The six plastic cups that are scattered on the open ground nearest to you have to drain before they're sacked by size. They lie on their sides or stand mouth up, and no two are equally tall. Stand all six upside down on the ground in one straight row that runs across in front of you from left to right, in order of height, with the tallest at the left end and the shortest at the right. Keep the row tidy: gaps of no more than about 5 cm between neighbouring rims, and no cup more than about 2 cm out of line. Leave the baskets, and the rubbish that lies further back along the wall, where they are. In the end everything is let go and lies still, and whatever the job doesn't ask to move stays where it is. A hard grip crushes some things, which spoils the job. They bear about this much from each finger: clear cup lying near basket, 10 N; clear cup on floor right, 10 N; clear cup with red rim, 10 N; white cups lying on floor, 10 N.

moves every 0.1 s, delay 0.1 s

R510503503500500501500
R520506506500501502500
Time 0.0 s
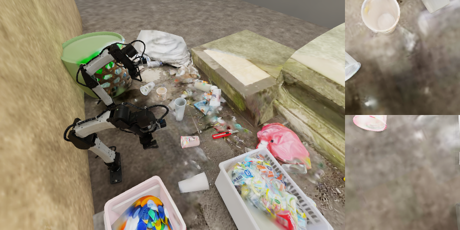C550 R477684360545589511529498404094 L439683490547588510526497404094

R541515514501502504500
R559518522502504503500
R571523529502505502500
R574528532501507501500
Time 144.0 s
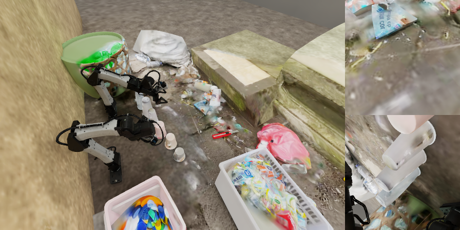C550 R458694391507566575439563451093 L487707461583555509509503400094

L499502489497512502500
L500500492498508501500
L500499495499506500500
L500499497500505500500
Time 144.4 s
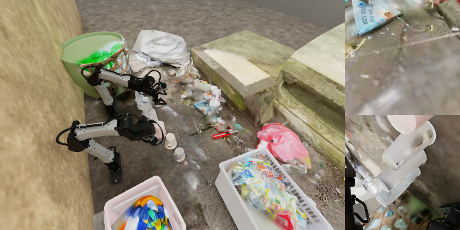C550 R458694391507566575439563451093 L487709458582557500501499400094

L500498498500505500500
L500498498500505500500
L500498498500505500500
L500498498500504500500
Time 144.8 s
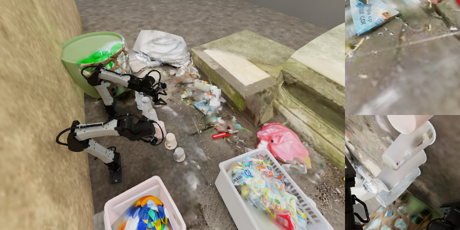C550 R458694391507566575439563451093 L487709458582557499500499400094

L500498499500504500500
L500498499500504500500
L500498499500504500500
L500498499500504500500
L500498499500504500500
L501498499500503500500
L501497499
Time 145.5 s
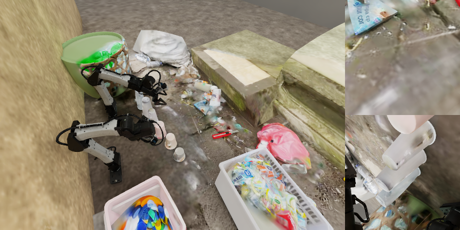C550 R458694391507566575439563451093 L487709458582557498498499400094

L501497499
L501497499
L502496500
L502496500
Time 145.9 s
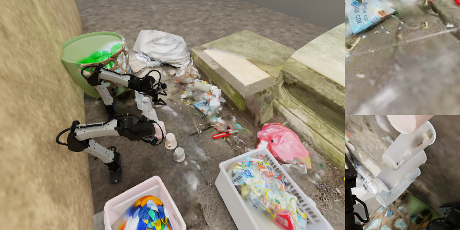C550 R458694391507566575439563451093 L487709457582558496496499400094

L502497500
L502496500
L502496500
L502496500
L502496500
L502496500
L502496500
L502496500
L502496500
L502496500
L501496500
L501497500
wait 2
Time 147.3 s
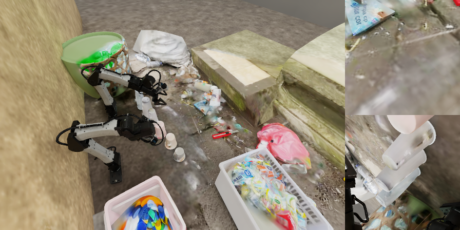C550 R458694391507566575439563451093 L487709457582557496496499400094

hold
hold
hold
hold
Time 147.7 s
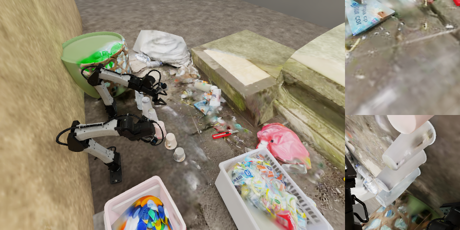C550 R458694391507566575439563451093 L487709457582557496496499400094

done
